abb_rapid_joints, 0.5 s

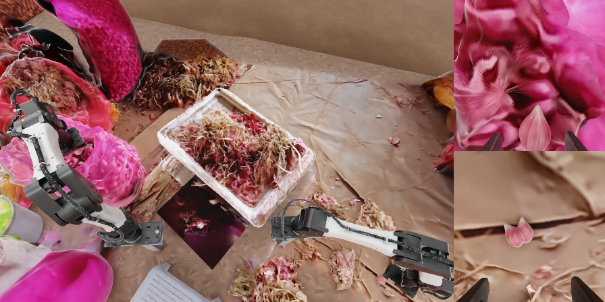R joints -113 169 110 -25 1 -68, -196 -754 98, -7 -9 -99, -71 -70 11, 70. L joints 35 86 80 -64 -1 2, 271 505 536, 27 21 -94, 55 -83 -3, 53. Camera -174 -36 1244, 50 -1 -86, -4 -100 -1
T_ROB_R: MoveAbsJ [-113.2,168.5,110.3,-25.3,1.3,-68.2], vmax, fine, tool0;
T_ROB_R: g_MoveTo 69.6;
T_ROB_L: MoveAbsJ [35.1,85.8,80.1,-64.2,-0.7,2.1], vmax, fine, tool0;
T_ROB_L: g_MoveTo 53.2;

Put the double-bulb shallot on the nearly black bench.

T_ROB_R: MoveAbsJ [-113.3,170.3,112.0,-27.9,0.6,-68.8], vmax, fine, tool0;
T_ROB_R: g_MoveTo 68.2;
T_ROB_L: MoveAbsJ [35.1,85.8,80.1,-64.2,-1.3,2.1], vmax, fine, tool0;
T_ROB_L: g_MoveTo 54.1;
